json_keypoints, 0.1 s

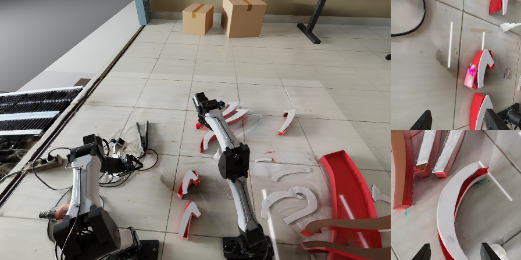R 528 -130 177, 45 -31 -84, -67 -74 -8, 50. L 265 223 203, 34 -53 -78, 0 -83 56, 53. Camera -119 -8 854, 67 -3 -74, -4 -100 1
{"right": {"points": [473.4, -92.5, 277.6, 550.9, -104.4, 180.2, 504.1, -156.2, 174.5]}, "left": {"points": [224.0, 286.8, 296.0, 264.7, 193.2, 223.2, 264.4, 253.3, 182.2]}}

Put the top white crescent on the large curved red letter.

{"done": true}
